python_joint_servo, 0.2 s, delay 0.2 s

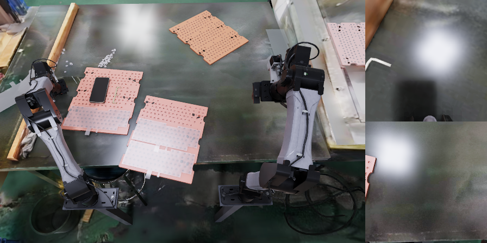R joints -14 76 99 -85 -5 -12, 273 -358 307, 47 -1 -88, -1 -100 0, 92. L joints 25 139 111 -29 0 -1, 538 563 14, 48 23 -85, 42 -91 0, 25. Camera -194 -45 932, 51 -2 -86, -2 -100 1
right.servo_j([-0.236, 1.333, 1.724, -1.476, -0.086, -0.202])
right.gripper.move(0.092)
left.servo_j([0.441, 2.434, 1.943, -0.507, 0.006, -0.010])
left.gripper.move(0.025)

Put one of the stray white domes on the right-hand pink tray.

left.servo_j([0.438, 2.444, 1.943, -0.508, 0.003, -0.012])
left.gripper.move(0.008)
